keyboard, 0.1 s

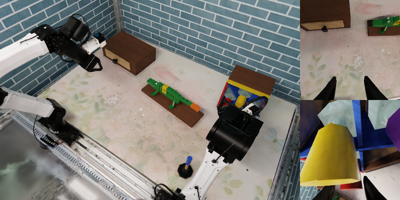R 330 729 543, 14 22 97, 48 84 -26, 49. L -230 602 663, 37 85 38, 71 0 -70, 50. Camera 817, 0 78 62, 100 0 0

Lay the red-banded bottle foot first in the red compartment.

R> a7 f2 s15 k2 j1
